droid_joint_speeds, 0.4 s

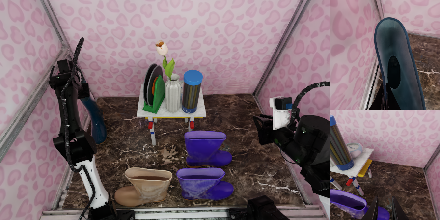R joints 15 44 79 -53 3 1, 229 -257 415, 92 19 -34, 20 -98 0, 21. L joints 19 126 145 -73 -3 6, 502 478 279, 53 24 -82, 26 -96 -11, 4. Camera -119 55 892, 64 1 -77, -1 -100 -2

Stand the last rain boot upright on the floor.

[0.00, 0.00, 0.00, 0.00, 0.00, 0.00, 0.77, 0.00, 0.01, 0.00, -0.01, 0.00, -0.01, 1.00]
